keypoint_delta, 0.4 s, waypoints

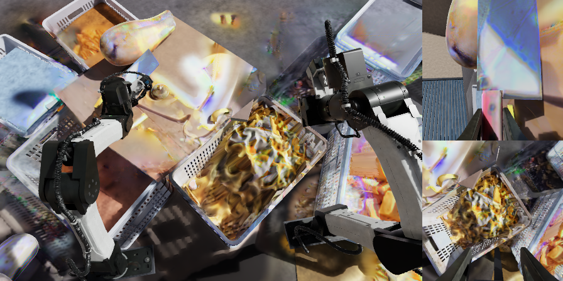R 236 596 334, -9 89 45, 98 1 19, 54. L -346 756 536, -32 41 85, 36 88 -29, 24. Camera 1227, -3 92 39, 100 3 0

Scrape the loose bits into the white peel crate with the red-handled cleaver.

R501500500494499498503500501 L501539498490471512506513496
